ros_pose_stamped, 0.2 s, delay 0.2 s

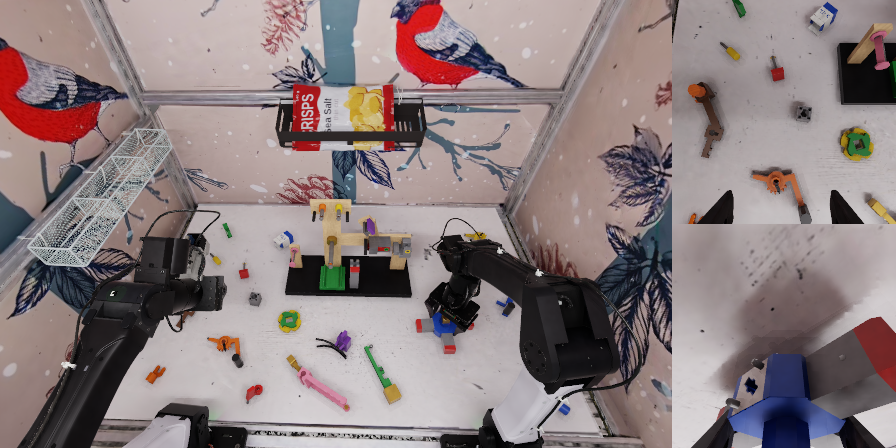R 269 -251 48, -11 7 -99, -70 -72 3, 64. L 249 292 213, 60 -1 -80, 0 -100 1, 60. Camera -120 -6 802, 70 4 -72, 3 -100 -2
right_pose: {position: {x: 0.2692, y: -0.2511, z: 0.0478}, orientation: {x: -0.925, y: 0.375, z: 0.065, w: 0.012}}
right_gripper: {position: 0.0637}
left_pose: {position: {x: 0.2489, y: 0.2922, z: 0.2131}, orientation: {x: 0.949, y: 0.003, z: 0.315, w: 0.004}}
left_gripper: {position: 0.0595}

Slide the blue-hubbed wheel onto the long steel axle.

right_pose: {position: {x: 0.2708, y: -0.1623, z: 0.1477}, orientation: {x: -0.934, y: 0.266, z: -0.239, w: 0.004}}
right_gripper: {position: 0.0518}
left_pose: {position: {x: 0.2487, y: 0.2921, z: 0.2131}, orientation: {x: 0.949, y: 0.003, z: 0.315, w: 0.005}}
left_gripper: {position: 0.0593}
